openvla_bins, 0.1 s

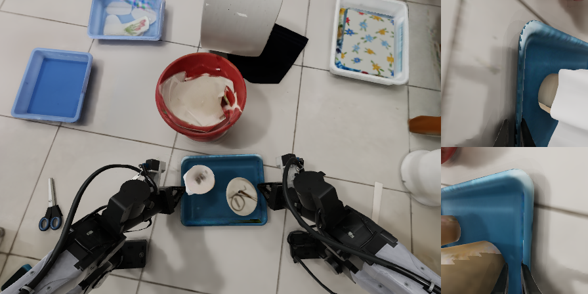R 129 122 517, -54 -13 83, 83 8 55, 12. L -124 133 521, 55 -16 82, 81 -16 -57, 11. Camera 557, 2 -19 -98

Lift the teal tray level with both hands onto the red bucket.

128 128 128 128 128 128 36 128 128 129 128 128 128 29
